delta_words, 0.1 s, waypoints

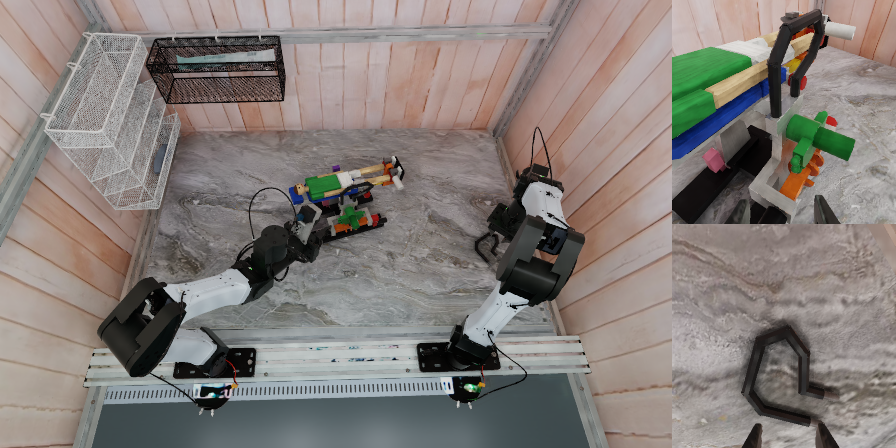R 445 898 465, 2 100 5, 77 1 -64, 30. L -44 806 449, 64 27 72, 75 0 -67, 35. Camera 966, -1 87 49, 100 1 0

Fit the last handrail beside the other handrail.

R right 12 down 6 near 6 tipnear 3 ccw 2 tipleft 1 open 1 L right 0 tipaway 0 close 1
